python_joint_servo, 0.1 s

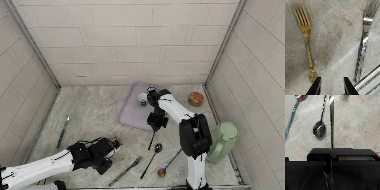R joints 23 113 95 -79 -10 45, 305 -143 102, -19 10 -98, 38 92 2, 4. L joints -55 70 43 -47 -4 -10, 142 110 79, 20 -20 -96, -72 -69 -1, 36. Camera -110 -64 889, 65 -1 -76, -2 -100 0
right.servo_j([0.395, 1.977, 1.650, -1.380, -0.175, 0.785])
right.gripper.move(0.004)
left.servo_j([-0.966, 1.215, 0.745, -0.817, -0.067, -0.167])
left.gripper.move(0.036)

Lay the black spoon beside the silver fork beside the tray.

right.servo_j([0.202, 2.089, 1.798, -1.490, -0.069, 0.275])
right.gripper.move(0.000)
left.servo_j([-1.234, 1.254, 0.710, -0.564, -0.193, -0.339])
left.gripper.move(0.037)
